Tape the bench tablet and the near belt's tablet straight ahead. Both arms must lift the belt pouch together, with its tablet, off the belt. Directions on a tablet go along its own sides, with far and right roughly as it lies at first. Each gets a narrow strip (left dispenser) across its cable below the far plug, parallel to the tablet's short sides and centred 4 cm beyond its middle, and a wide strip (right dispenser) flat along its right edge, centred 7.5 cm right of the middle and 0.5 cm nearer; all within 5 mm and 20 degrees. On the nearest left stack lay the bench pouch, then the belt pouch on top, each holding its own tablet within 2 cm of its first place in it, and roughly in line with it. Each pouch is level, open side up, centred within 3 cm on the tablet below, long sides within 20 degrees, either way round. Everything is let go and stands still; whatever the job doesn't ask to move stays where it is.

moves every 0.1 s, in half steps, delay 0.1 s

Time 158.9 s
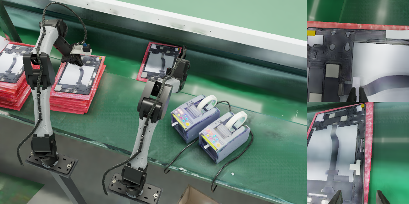C554 R522791505496561579595526485043 L411774504545589496492500400006

L499500494
L501502494
L503502496
L503502496
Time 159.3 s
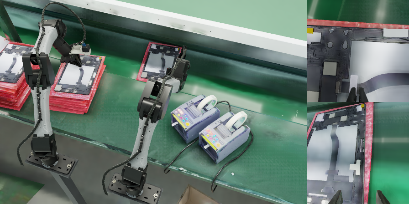C554 R522791505496561579595526485043 L410774504546589495492498400006

L502502498
L502502498
L502502498
L502502498
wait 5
L502502498498500498514
L502502498498500500513
L500504498498502500506
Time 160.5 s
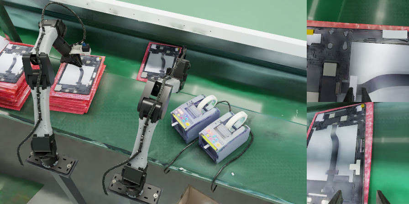C554 R522791505496561579595526485043 L411774503546588495492498400015

hold
hold
hold
hold
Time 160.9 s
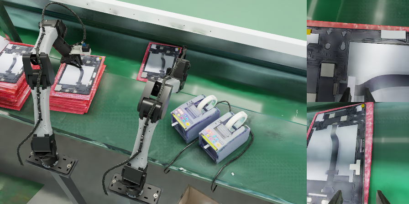C554 R522791505496561579595526485043 L411774503547588493492496400019

hold
L501498504
L501496504
L500496502
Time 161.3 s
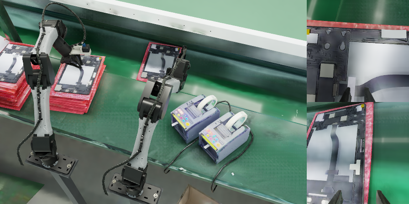C554 R522791505496561579595526485043 L411775503547588493492496400019

hold
hold
hold
L500498502502500500510
L500498502502500500510
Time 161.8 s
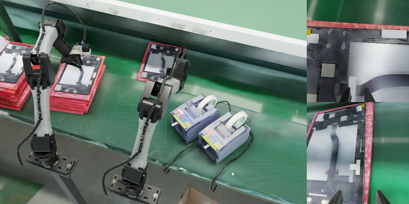C554 R522791505496561579595526485043 L411774503547588493492497400021

L500500502502498500505
L500502502
L500508502
L500516500
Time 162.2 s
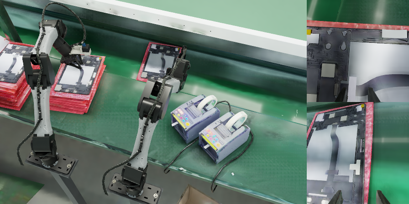C554 R522791505496561579595526485043 L411775503547588493492497400028

L500514502
L500514502
L500508502
L500504502
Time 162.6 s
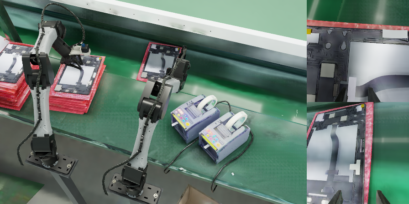C554 R522791505496561579595526485043 L410775503549587494493497400028

L500504502501502506500
L500504502501502506500
L500504502501502506500
hold
L500504500
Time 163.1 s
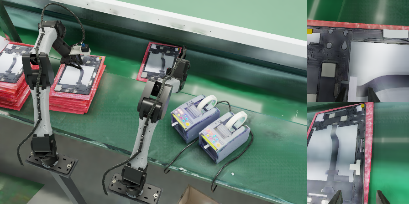C554 R522791505496561579595526485043 L410775503549587494493497400028

hold
hold
L500504500
L500504500
L498504500
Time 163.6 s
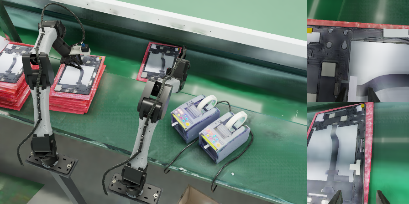C554 R522791505496561579595526485043 L410775503548587494493497400028

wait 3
L507502497
L513500497
L515500497
L517500497
L517500497
L517502497
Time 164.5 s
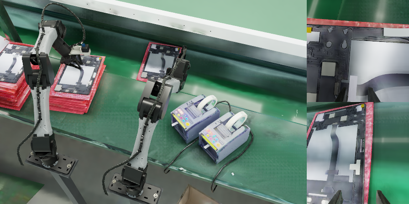C554 R522791505496561579595526485043 L410775503547588494492497400028

L511502498
L504502499
L504502499
L504502499
L506502499
L504502499
L504502499
L504502499
L504502499
L504502499
L504502499
L504502499
L504502499
L504502499
L504502499
L504502499500500500495
L504502499500500500495
L504502501500500498495
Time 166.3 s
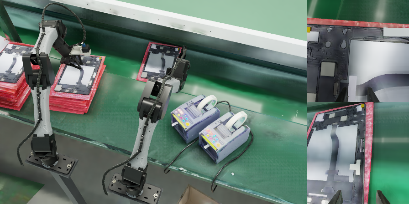C554 R522791505496561579595526485043 L410775503546588494492497400025

L504502503502500498495
L504502503502500498495
L505502505502500498495
L505502507502500498495
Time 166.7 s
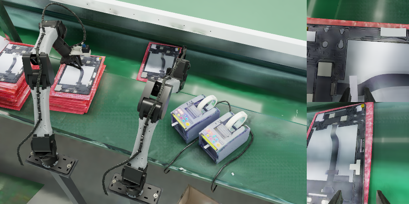C554 R522791505496561579595526485043 L410775502546589493492496400018

L504502509504500499495
L504502509
L504502511
L504502509
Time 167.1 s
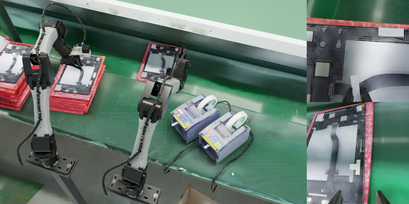C554 R522791505496561579595526485043 L410775502546589492492495400013

L504502511
L504502509
L504502511
L504502511
L504502511
L504502511
L504502511
L504502511
L504502511
L504502511
L504502509
L504502509
L504502509
L504502509
L502498509
L502494509
L503490507
L502488509
L502488509
L502488511
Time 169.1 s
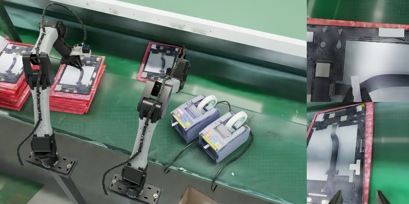C554 R522791505496561579595526485043 L411775502545589493492496400013

L496492507
L493496505
L491496504
L491496502
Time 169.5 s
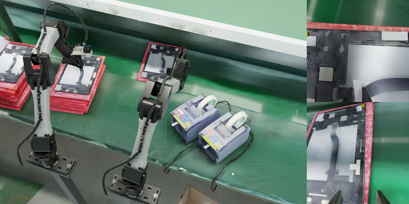C554 R522791505496561579595526485043 L412775503545589494491498400013

L491496502
L491496502
L491496502
L492496500
L492496500
L492496500
L492496500
L492496500
L492496500
L496496499
L496496499
L496496499
L496496499
L496496499
L496496499
L496496499
L496496499
L496496499
L496496499
L496496499498498498495
L496496499498498498495
L498496500498498498495
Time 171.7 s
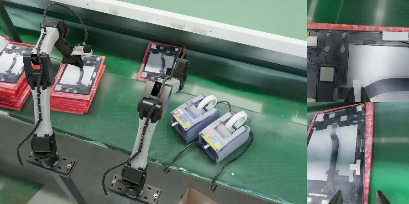C554 R522791505496561579595526485043 L412775503546589494491498400009

L498496498498498498495
L500496498498500498495
L500496498498500498495
L498496500498500498509
L496498501
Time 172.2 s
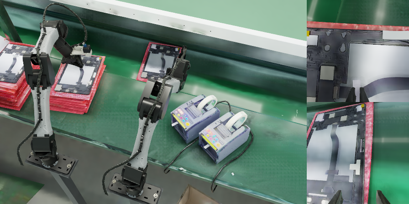C554 R522791505496561579595526485043 L411775503546589494491498400008

L498498502
L500498500
hold
hold
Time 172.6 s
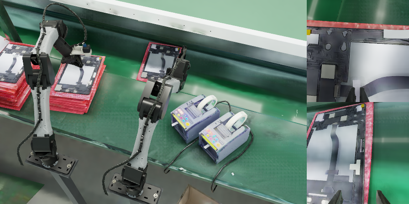C554 R522791505496561579595526485043 L411775503546589494492498400008

hold
hold
hold
hold
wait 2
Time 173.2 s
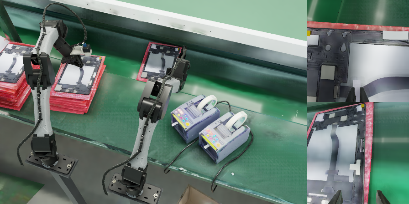C554 R522791505496561579595526485043 L411775503547588494492497400008

hold
hold
L500500502502500500514
L500500500502500500512
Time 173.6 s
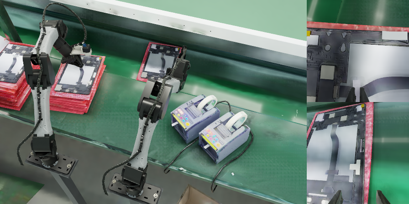C554 R522791505496561579595526485043 L411775503547588494492497400010

L500500500500500500506
hold
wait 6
L500490500500498500506
L500478500500496500506
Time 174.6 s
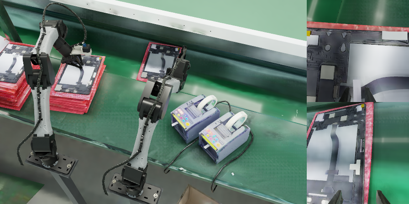C554 R522791505496561579595526485043 L411775503547588494492497400021

L505466505501486494506
L510460510500476490500
L519450528500452480500
L529434549506432473500
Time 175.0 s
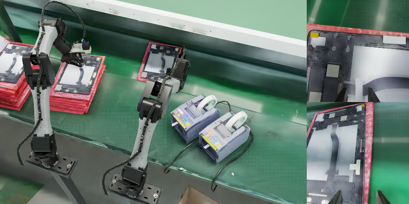C554 R522791505496561579595526485043 L412772504550587496498496400027

L551428558511424468500
L570422564517422467500
L601430566519424467500
L627442565520428465500
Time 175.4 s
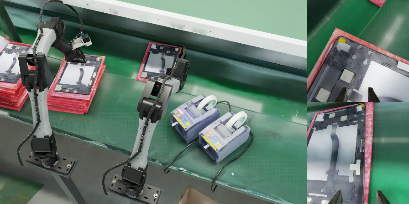C554 R522791505496561579595526485043 L417769509557581513533492406027

L643456560516430464500
L637460559516428464500
L624462561515426466500
L616456561517424469500
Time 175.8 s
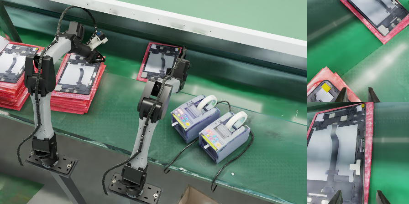C554 R522791505496561579595526485043 L440771511560574528557485419027

L612460560521428470500
L610466558520432472500
L606484559520438474509
L603508562516442475509
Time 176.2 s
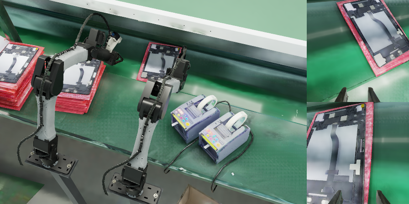C554 R522791505496561579595526485043 L460773513557569545575479437029

L600536560513448478510
L600540558512456480506
L579522551516468483505
L558504545522480484500
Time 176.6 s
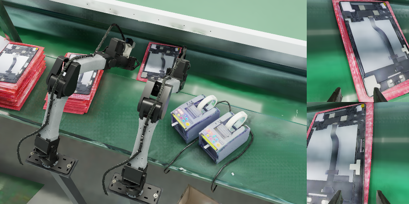C554 R522791505496561579595526485043 L477786516552568553583474451042

L530504533519486490500
L510514529516488493500
L505506526515490495500
L504494521513490495500
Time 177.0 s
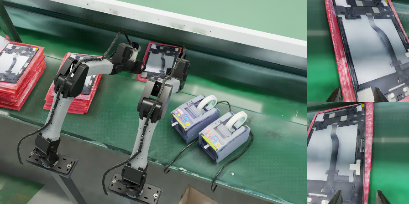C554 R522791505496561579595526485043 L482793517551566555584473453043

L502484519513492495500
L503480517513492495500
L503480517513492495500
L503482517513492495500
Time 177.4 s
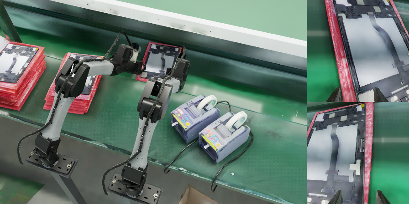C554 R522791505496561579595526485043 L482793518551566555584473453043

L501482516513492495500
L501484515511492496500
L501486515511492496500
L499486514511492496500
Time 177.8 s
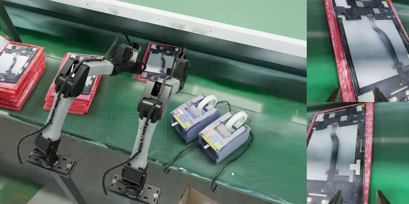C554 R522791505496561579595526485043 L483793518552565556584473453043

L501486515511492496500
L501486515511492496500
L499486514511492496500
L501486515511492496500
L501486515511492496500
L501486515511492496500
L501486515511492496500
L499486514511492496500
L500488512509492496500
L501490506507494497500
L503488507507496497500
